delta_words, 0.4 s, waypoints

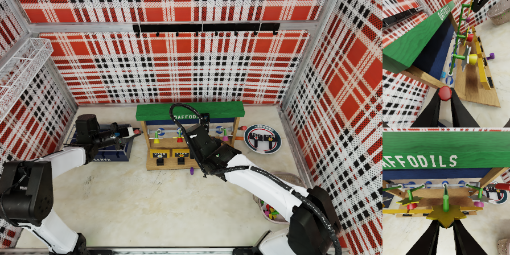R 40 654 476, 0 61 79, 100 -1 1, 24. L -221 685 547, 84 26 47, 25 60 -76, 19. Camera 877, -1 77 64, 100 1 0

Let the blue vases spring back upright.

R left 3 down 2 away 4 tipaway 0 close 24 L away 1 tipaway 0 close 19
